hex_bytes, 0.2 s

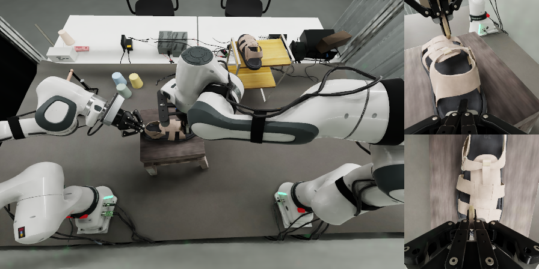R -65 591 285, -16 99 -3, -18 0 98, 5. L -230 628 287, 77 62 -19, -25 2 -97, 1. Camera 932, 2 92 40, 100 -2 0

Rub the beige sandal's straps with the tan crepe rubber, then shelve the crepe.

8788127FA800800800FFF800800800800800800FF4
